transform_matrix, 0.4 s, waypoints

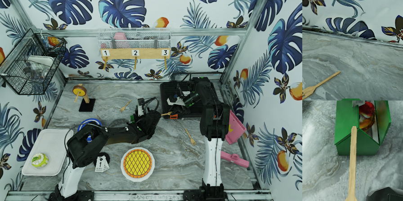R 417 -176 116, -18 73 -66, 97 25 1, 20. L 434 1 140, 94 26 -21, 27 -96 2, 31. Camera -127 -58 898, 63 0 -78, -1 -100 0
right matrix: -0.174 0.968 -0.179 0.417 0.634 0.250 0.732 -0.176 0.754 0.014 -0.657 0.116; gripper: 0.020
left matrix: 0.202 0.267 0.942 0.434 0.073 -0.964 0.257 0.001 0.977 0.016 -0.214 0.140; gripper: 0.031

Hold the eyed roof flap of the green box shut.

right matrix: -0.175 0.968 -0.178 0.417 0.634 0.249 0.732 -0.176 0.753 0.015 -0.658 0.116; gripper: 0.009
left matrix: 0.157 0.268 0.951 0.397 0.041 -0.964 0.265 -0.003 0.987 -0.002 -0.163 0.135; gripper: 0.029
